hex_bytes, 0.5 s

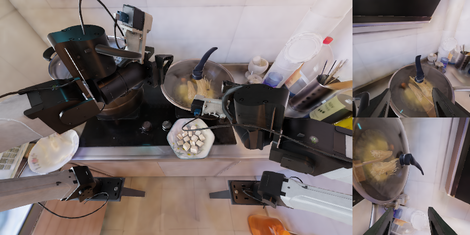R 142 291 276, -8 29 95, 0 -96 29, 54. L -45 204 328, 57 11 81, 82 1 -57, 64. Camera 569, -1 85 53, 100 1 0

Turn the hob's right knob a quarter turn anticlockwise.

91C6658699EB722A226B49EE6D752E85B8187F74D3
